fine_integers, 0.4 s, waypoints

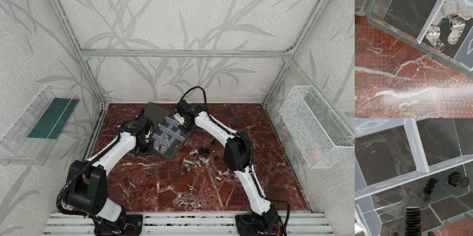R 455 3 83, 34 8 -94, 63 -76 16, 23. L 301 211 107, 23 -5 -97, -6 -100 4, 40. Camera -117 51 886, 63 0 -77, 0 -100 0
45521,310,8304,28530,10740,5439,2334,30099,21057,10746,30725,-872,3563,4014

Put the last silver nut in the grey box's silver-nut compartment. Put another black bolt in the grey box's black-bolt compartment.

46104,1173,4991,28607,11061,5372,1173,27569,27331,12131,30996,106,3125,4102
